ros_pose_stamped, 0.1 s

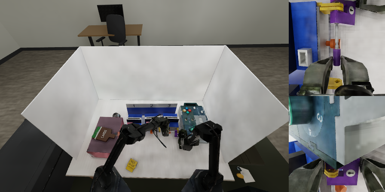R 360 -222 47, 76 -9 -65, -65 4 -76, 54. L 378 -104 68, 16 -20 -97, -99 3 -17, 14. Camera -123 36 1010, 69 4 -72, 3 -100 -3
right_pose: {position: {x: 0.3604, y: -0.2225, z: 0.0475}, orientation: {x: -0.616, y: 0.666, z: -0.319, w: 0.274}}
right_gripper: {position: 0.0539}
left_pose: {position: {x: 0.3782, y: -0.1043, z: 0.0677}, orientation: {x: 0.684, y: -0.718, z: 0.129, w: 0.012}}
left_gripper: {position: 0.0142}

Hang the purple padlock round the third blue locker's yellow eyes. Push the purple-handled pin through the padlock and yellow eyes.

right_pose: {position: {x: 0.3606, y: -0.2207, z: 0.0480}, orientation: {x: -0.617, y: 0.665, z: -0.318, w: 0.276}}
right_gripper: {position: 0.0417}
left_pose: {position: {x: 0.3780, y: -0.1087, z: 0.0679}, orientation: {x: 0.683, y: -0.719, z: 0.130, w: 0.013}}
left_gripper: {position: 0.0000}
